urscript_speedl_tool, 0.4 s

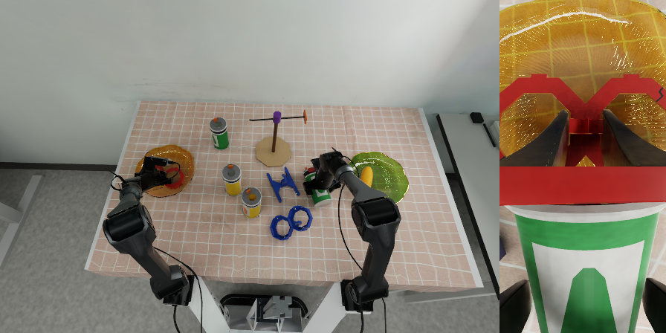R 260 995 440, 3 100 -7, 97 -1 24, 83. L -363 970 510, 12 77 62, 98 0 -18, 22. Camera 1034, -1 87 49, 100 1 0

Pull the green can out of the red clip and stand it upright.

speedl(in_tool([0.000, 0.000, 0.000, 0.00, 0.00, 0.00]), a=5) # right
rq_move(190) # right
speedl(in_tool([0.000, 0.000, 0.000, 0.00, 0.00, 0.00]), a=5) # left
rq_move(255) # left
